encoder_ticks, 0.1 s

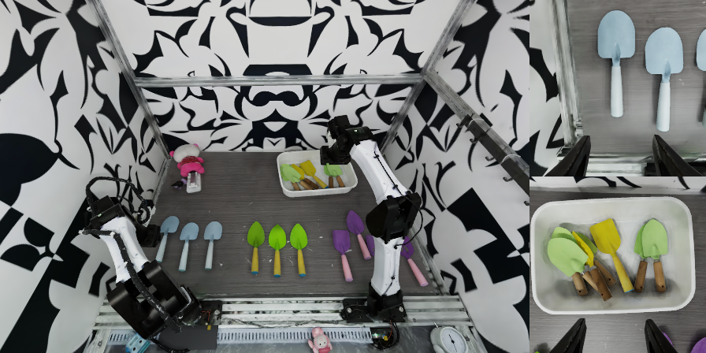R joints 15 122 130 -72 6 11, 493 -201 220, 44 1 -90, 3 -100 0, 55. L joints 42 73 62 -66 8 43, 202 454 150, 24 3 -97, -3 -100 -4, 60. Camera -118 63 895, 62 -1 -78, -1 -100 0
2213,3439,3529,1230,2116,2172,55,2523,2883,2758,1294,2143,2542,60

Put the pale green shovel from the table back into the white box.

done
